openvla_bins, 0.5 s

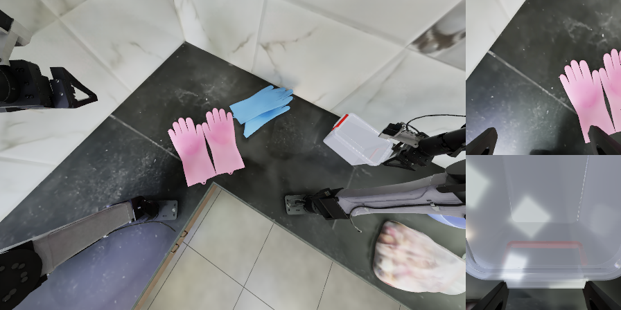R 598 3 491, -2 28 96, 72 -67 21, 76. L -364 -128 289, -3 -21 98, 100 -7 2, 92. Camera 566, 2 -28 -96

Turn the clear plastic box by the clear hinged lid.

128 128 128 128 128 128 167 128 128 128 128 128 128 255
